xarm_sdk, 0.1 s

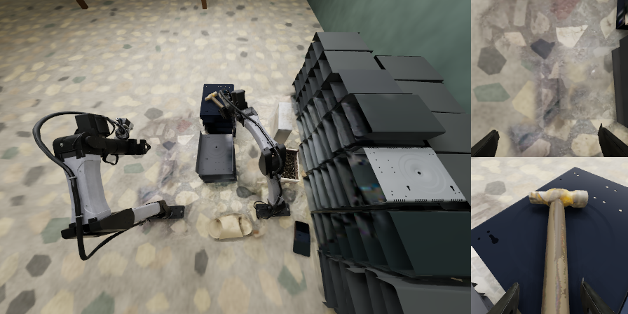R 560 -30 247, 64 56 -52, 66 -75 0, 56. L 273 358 309, 46 1 -89, 0 -100 -1, 92. Camera -25 -86 853, 41 -1 -91, -2 -100 1
right.set_servo_cartesian([560.1, -30.0, 247.3, -179.9, -58.3, 41.1])
right.set_gripper_position(515)
left.set_servo_cartesian([273.2, 358.4, 309.4, -179.0, -27.1, -0.5])
left.set_gripper_position(850)

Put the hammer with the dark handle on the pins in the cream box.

right.set_servo_cartesian([562.0, -34.9, 235.4, -178.8, -56.9, 38.3])
right.set_gripper_position(509)
left.set_servo_cartesian([273.2, 358.4, 309.5, -179.0, -27.2, -0.6])
